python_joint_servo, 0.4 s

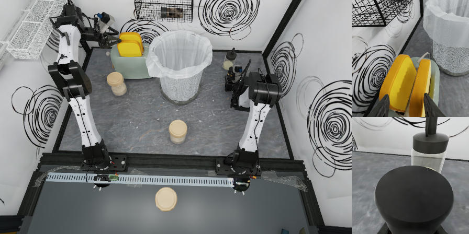R joints -8 130 48 67 -19 -4, 511 -315 37, 95 21 -25, 21 -98 -2, 38. L joints 12 134 139 -66 61 70, 539 271 268, 42 -81 -42, -91 -37 -19, 46. Camera -199 -24 863, 47 1 -88, 3 -100 1
right.servo_j([-0.133, 2.267, 0.837, 1.172, -0.335, -0.067])
right.gripper.move(0.038)
left.servo_j([0.213, 2.340, 2.430, -1.148, 1.072, 1.213])
left.gripper.move(0.046)

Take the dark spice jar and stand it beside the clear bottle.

right.servo_j([-0.145, 2.285, 0.853, 1.202, -0.318, -0.068])
right.gripper.move(0.027)
left.servo_j([0.216, 2.333, 2.432, -1.159, 1.079, 1.212])
